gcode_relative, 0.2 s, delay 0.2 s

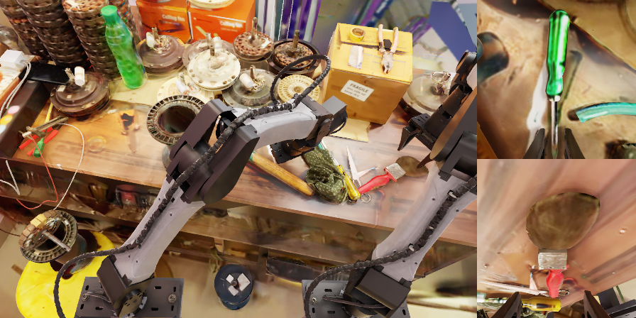R 321 -408 71, -13 21 -97, -85 -52 0, 57. L 368 -99 14, 40 19 -90, 43 -90 0, 19. Camera -102 11 686, 55 0 -84, 1 -100 1

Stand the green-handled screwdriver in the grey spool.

T1 G91 G1 X0.0 Y0.0 Z0.0 A0.0 B0.0 C0.0 S58.2
T2 G91 G1 X-0.5 Y-0.2 Z-0.5 A0.1 B-0.2 C0.0 S19.1
